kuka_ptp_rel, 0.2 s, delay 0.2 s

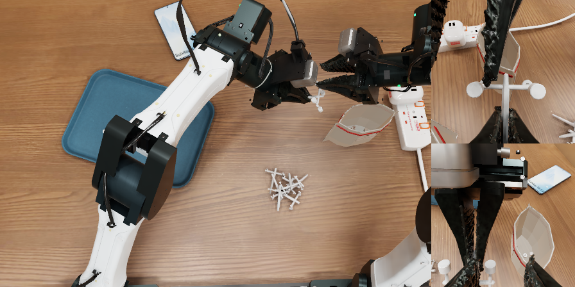R joints -10 107 90 -64 -57 -81, 390 -176 215, 24 81 -54, 96 -27 3, 28. L joints -32 131 114 -49 54 59, 370 -139 170, -22 -82 -52, -97 24 3, 4. Camera 30 40 900, 32 -1 -95, -3 -100 0

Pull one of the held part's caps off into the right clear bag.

R: PTP_REL {A1 0.05, A2 0.32, A3 0.35, A4 -0.52, A5 -0.08, A6 -0.40}
R: GRIP(27.6)
L: GRIP(0.0)
